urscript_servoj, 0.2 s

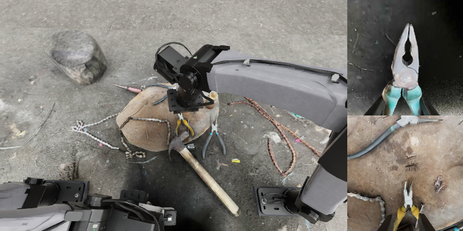R joints 51 118 96 -57 4 41, 279 -31 325, 15 10 -98, 18 -98 -8, 31. L joints -97 92 49 -37 1 -6, -32 82 273, -2 -16 -99, -100 3 1, 43. Camera 37 -12 808, 40 1 -92, 3 -100 0
servoj([0.8961, 2.0661, 1.6747, -0.9920, 0.0675, 0.7155]) # right
rq_move(169) # right
servoj([-1.6989, 1.6064, 0.8599, -0.6488, 0.0117, -0.0990]) # left
rq_move(136) # left

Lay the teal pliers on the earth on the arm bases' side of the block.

servoj([0.8959, 2.0704, 1.6733, -1.0008, 0.0676, 0.7148]) # right
rq_move(172) # right
servoj([-1.6965, 1.6151, 0.8639, -0.6482, 0.0110, -0.0961]) # left
rq_move(255) # left
